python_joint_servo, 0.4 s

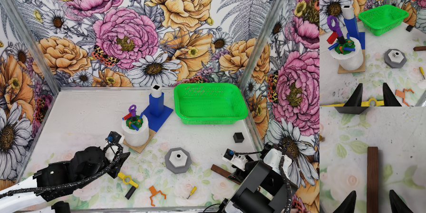R joints -46 78 43 -63 -29 -106, 177 -372 62, 26 42 -87, 85 -53 0, 51. L joints -63 49 44 -27 -21 -13, 188 72 232, 68 -55 -49, -62 -78 2, 31. Camera -145 -50 876, 65 -1 -76, -2 -100 0
right.servo_j([-0.805, 1.369, 0.757, -1.098, -0.503, -1.845])
right.gripper.move(0.051)
left.servo_j([-1.091, 0.858, 0.776, -0.465, -0.366, -0.227])
left.gripper.move(0.031)

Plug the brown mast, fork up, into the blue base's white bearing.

right.servo_j([-0.758, 1.385, 0.688, -0.895, -0.499, -1.754])
right.gripper.move(0.052)
